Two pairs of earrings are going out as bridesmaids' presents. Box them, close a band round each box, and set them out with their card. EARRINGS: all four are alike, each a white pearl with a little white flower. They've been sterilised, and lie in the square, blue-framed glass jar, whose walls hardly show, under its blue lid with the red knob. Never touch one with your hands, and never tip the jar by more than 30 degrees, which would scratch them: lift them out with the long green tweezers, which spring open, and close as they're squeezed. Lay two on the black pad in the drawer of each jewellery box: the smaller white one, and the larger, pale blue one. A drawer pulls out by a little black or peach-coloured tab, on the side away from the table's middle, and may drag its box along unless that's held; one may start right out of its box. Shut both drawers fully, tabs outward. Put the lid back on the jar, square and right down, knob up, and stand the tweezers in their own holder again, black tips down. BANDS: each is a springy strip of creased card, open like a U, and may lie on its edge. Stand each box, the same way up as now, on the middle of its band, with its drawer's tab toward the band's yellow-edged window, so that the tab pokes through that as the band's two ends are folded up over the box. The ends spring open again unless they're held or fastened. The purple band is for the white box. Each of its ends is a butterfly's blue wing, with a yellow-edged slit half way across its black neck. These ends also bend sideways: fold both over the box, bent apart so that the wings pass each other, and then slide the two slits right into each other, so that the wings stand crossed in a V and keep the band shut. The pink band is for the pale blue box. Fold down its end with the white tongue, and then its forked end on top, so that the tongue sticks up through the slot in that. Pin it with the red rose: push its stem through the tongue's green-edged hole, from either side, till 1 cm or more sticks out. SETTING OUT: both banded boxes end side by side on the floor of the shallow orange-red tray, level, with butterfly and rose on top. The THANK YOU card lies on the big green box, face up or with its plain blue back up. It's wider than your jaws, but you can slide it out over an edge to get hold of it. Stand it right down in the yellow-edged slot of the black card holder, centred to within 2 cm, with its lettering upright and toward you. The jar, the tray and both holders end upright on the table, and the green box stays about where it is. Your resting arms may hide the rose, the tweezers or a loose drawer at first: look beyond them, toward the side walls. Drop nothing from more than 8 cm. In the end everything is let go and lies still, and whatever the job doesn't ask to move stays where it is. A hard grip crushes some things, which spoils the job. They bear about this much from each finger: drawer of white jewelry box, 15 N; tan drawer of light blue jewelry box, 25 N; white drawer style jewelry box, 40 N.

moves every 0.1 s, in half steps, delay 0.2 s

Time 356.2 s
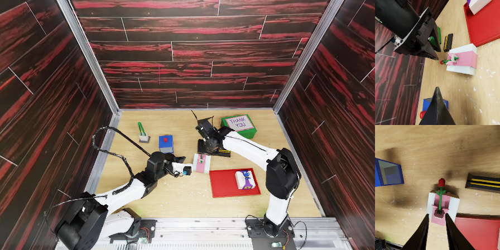C550 R518695367481594529598521496038 L491688355563541565513578438000

R517530490495512478512 L426510483452458494500
R517530490496512476508 L425510480452458494500
R517528492496512476511 L426512481452460494500
R517526492496510476508 L425512478452460494500
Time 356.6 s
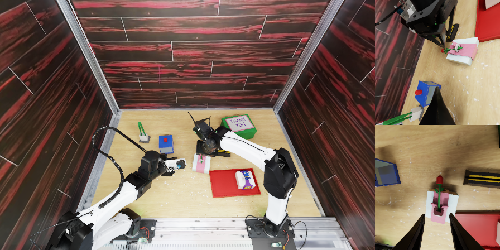C550 R518696365486595527598517493051 L482685355553549569529566431000

R517526490495510478512 L426512476453460492500
R519526491496512476508 L428508473453460492500
R519528491496512476512 L429506471453460490500
R519528491496510476508 L431506470453462490500
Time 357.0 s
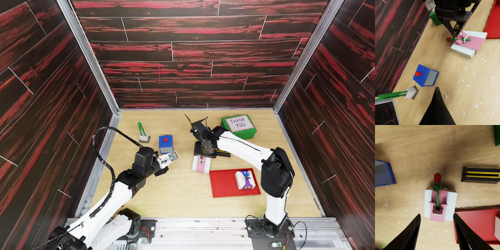C550 R518696364492596526599512489066 L471683354541559569547551428000

R520532489496510476513 L430506467455462490500
R520532489496510476509 L434504466455462488500
R520532489496510476513 L437504465454464488500
R519532491496510476509 L441504464454464486500
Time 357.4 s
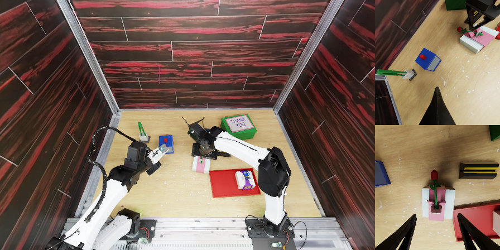C550 R518698362498597524599506484084 L458680353527570566567535435000

R518540494497510479508 L444508463452466485500
R518550496499508481500 L447508459453466483500
R518554496501506482500 L447506459453466483500
R518556496501506482500 L449504460453468483500
